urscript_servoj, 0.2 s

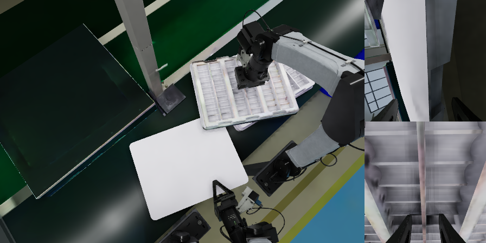R joints -17 103 73 -61 0 13, 312 -267 73, -2 0 -100, -38 -92 1, 38. L joints -122 104 30 -39 -58 -24, 68 21 15, 85 -17 -50, -48 12 -87, 71. Camera 169 97 733, 22 -14 -96, -54 -84 0
servoj([-0.2938, 1.7973, 1.2756, -1.0712, 0.0017, 0.2319]) # right
rq_move(151) # right
servoj([-2.1325, 1.8099, 0.5317, -0.6739, -1.0057, -0.4132]) # left
rq_move(58) # left

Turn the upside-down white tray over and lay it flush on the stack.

servoj([-0.2938, 1.7974, 1.2756, -1.0704, 0.0017, 0.2325]) # right
rq_move(164) # right
rq_move(57) # left
